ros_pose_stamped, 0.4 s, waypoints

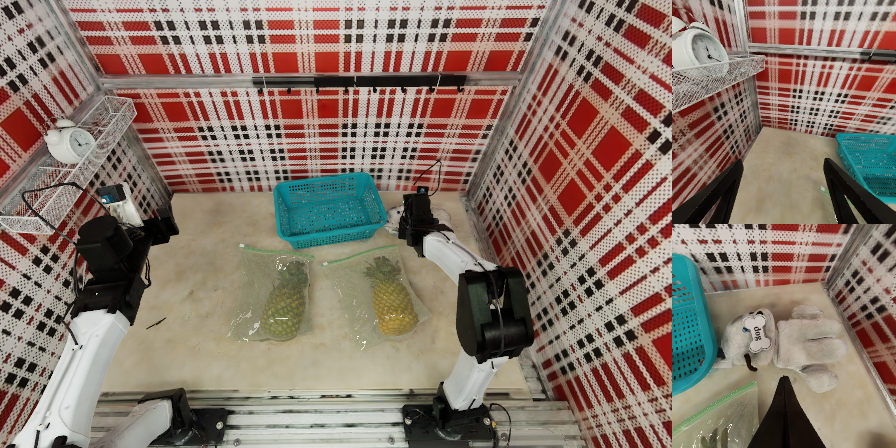R 482 -300 146, 70 -26 -66, -25 -96 11, 0. L 368 365 350, 97 19 -15, 20 -98 5, 87. Camera -110 -48 869, 64 -1 -77, -1 -100 0
right_pose: {position: {x: 0.4815, y: -0.3004, z: 0.1456}, orientation: {x: 0.907, y: -0.094, z: 0.398, w: 0.105}}
right_gripper: {position: 0.0000}
left_pose: {position: {x: 0.3682, y: 0.3646, z: 0.3504}, orientation: {x: -0.751, y: -0.092, z: -0.652, w: 0.044}}
left_gripper: {position: 0.0865}

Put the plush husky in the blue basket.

right_pose: {position: {x: 0.5023, y: -0.2908, z: 0.1283}, orientation: {x: 0.943, y: -0.109, z: 0.290, w: 0.121}}
left_pose: {position: {x: 0.3693, y: 0.3852, z: 0.4127}, orientation: {x: -0.766, y: -0.088, z: -0.634, w: 0.052}}
left_gripper: {position: 0.0856}
